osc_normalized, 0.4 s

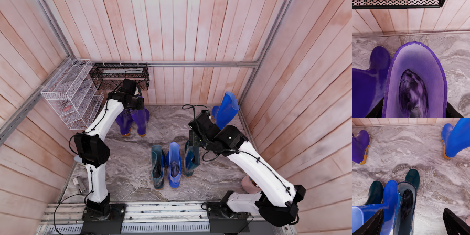R 240 -165 326, 62 5 -78, 1 -100 -5, 77. L 523 177 246, 60 -7 -80, -7 -100 3, 58. Camera -125 -46 900, 64 -1 -77, -1 -100 0

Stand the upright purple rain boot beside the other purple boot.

[-0.074, 0.080, -0.045, -0.008, 0.000, -0.008, -0.65, -0.064, 0.020, -0.111, 0.033, 0.121, 0.004, 0.62]
